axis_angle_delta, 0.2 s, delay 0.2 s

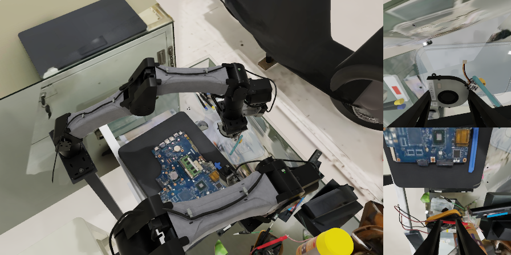R 305 -250 133, -2 10 -99, 100 8 -1, 28. L 470 21 21, 4 -1 -100, -28 -96 0, 63. Camera 78 -343 872, 29 43 -85, 84 -55 0

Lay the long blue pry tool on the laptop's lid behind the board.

right position: 0.0 0.0 0.0; rotation: -0.73 -0.67 0.13 0.1; gripper: 2.7
left position: 0.1 -0.1 0.3; rotation: -0.51 -0.86 0.01 0.5; gripper: 7.5
